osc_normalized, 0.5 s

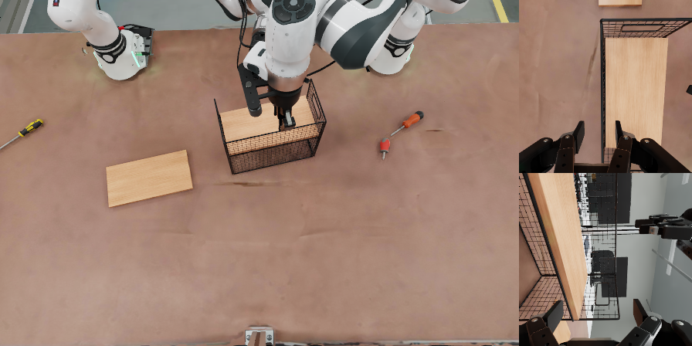R 238 -2 213, 97 -23 -1, 1 -1 100, 89. L 433 77 313, 0 -2 -100, -98 -21 1, 45. Camera 858 30 1040, -36 -1 -93, 1 100 -2

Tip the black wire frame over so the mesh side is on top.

[-0.002, 0.001, -0.005, 0.000, 0.000, 0.000, -0.99, -0.002, -0.003, -0.002, 0.000, 0.000, 0.000, 0.01]
